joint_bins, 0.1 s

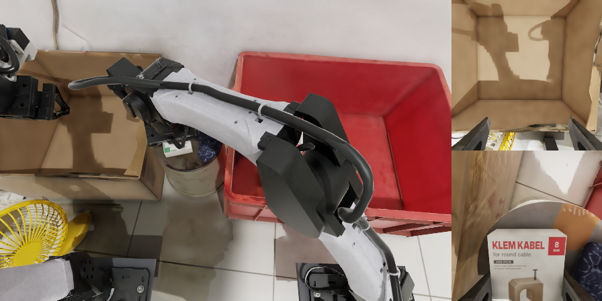R joints 54 137 119 -61 10 38, 327 135 211, 25 5 -97, 25 -97 1, 65. L joints 23 85 75 -61 9 22, 310 368 340, 36 -1 -93, -1 -100 0, 83. Camera 46 6 730, 43 1 -90, 3 -100 0

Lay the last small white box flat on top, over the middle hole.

128 124 130 127 128 128 149 128 128 128 128 128 128 233
